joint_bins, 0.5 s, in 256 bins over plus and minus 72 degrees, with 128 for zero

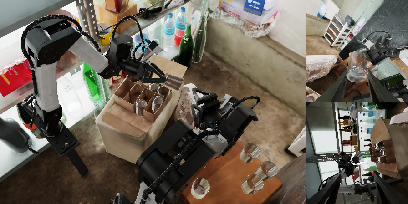R joints -2 105 53 15 -71 57, 397 -85 276, 30 94 -19, -9 -17 -98, 75. L joints -4 107 41 51 61 -29, 391 56 264, 41 -91 -12, -64 -38 67, 46. Camera -32 -327 960, 39 40 -83, 72 -69 0

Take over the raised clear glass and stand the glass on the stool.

132 137 124 169 127 157 204 127 131 128 136 128 123 0
